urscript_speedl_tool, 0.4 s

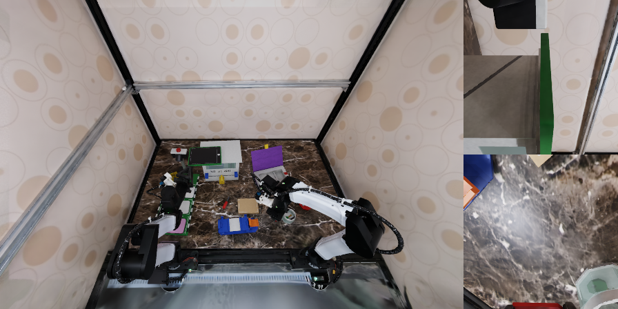R 205 800 299, 1 100 -7, 62 5 78, 31. L -204 695 478, 23 0 97, -1 -100 0, 46. Camera 887, 0 76 64, 100 0 0

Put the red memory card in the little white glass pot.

speedl(in_tool([-0.063, 0.098, 0.013, 0.00, 0.04, 0.51]), a=5) # right
rq_move(191) # right
speedl(in_tool([0.000, 0.000, 0.000, 0.00, 0.00, 0.00]), a=5) # left
rq_move(135) # left
